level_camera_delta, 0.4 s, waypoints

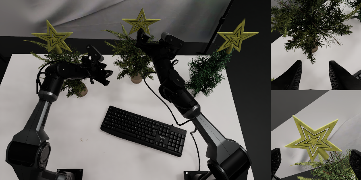R 64 508 476, -22 11 97, 80 59 12, 99. L -118 661 434, 56 67 49, 65 0 -76, 39. Camera 978, 1 89 45, 100 -1 0

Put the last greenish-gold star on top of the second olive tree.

done
